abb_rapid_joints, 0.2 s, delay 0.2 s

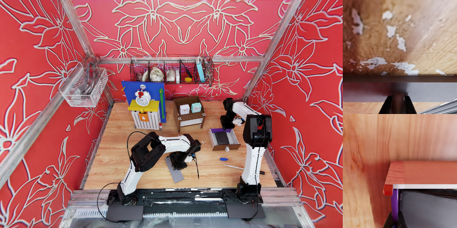R joints 0 123 98 -64 0 86, 415 -310 52, 1 -1 -100, -100 -5 0, 5. L joints -60 119 81 -71 -2 7, 156 52 25, -14 31 -94, -92 -40 0, 14. Camera -153 63 862, 66 0 -75, -1 -100 -1
T_ROB_R: MoveAbsJ [0.2,123.5,98.2,-64.0,0.0,86.4], vmax, fine, tool0;
T_ROB_R: g_MoveTo 4.7;
T_ROB_L: MoveAbsJ [-59.7,119.1,81.0,-71.4,-2.3,7.1], vmax, fine, tool0;
T_ROB_L: g_MoveTo 13.8;

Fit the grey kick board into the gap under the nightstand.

T_ROB_R: MoveAbsJ [0.3,123.5,98.2,-64.0,0.1,86.4], vmax, fine, tool0;
T_ROB_R: g_MoveTo 0.0;
T_ROB_L: MoveAbsJ [-59.6,117.0,84.0,-77.2,-3.3,5.9], vmax, fine, tool0;
T_ROB_L: g_MoveTo 0.0;
